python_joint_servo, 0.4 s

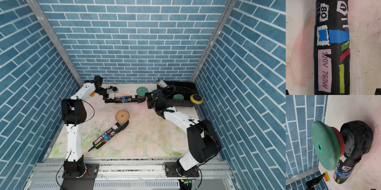R joints 25 94 60 3 -1 90, 442 -103 170, 78 36 -52, -47 -21 -86, 68. L joints -2 138 123 -60 38 81, 514 177 88, 16 -63 -76, -99 -8 -15, 92. Camera -55 -56 798, 64 -2 -77, -1 -100 1
right.servo_j([0.433, 1.647, 1.054, 0.057, -0.009, 1.572])
right.gripper.move(0.068)
left.servo_j([-0.042, 2.406, 2.146, -1.055, 0.666, 1.412])
left.gripper.move(0.092)

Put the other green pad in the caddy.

right.servo_j([0.436, 1.704, 1.097, 0.086, 0.009, 1.568])
left.gripper.move(0.093)
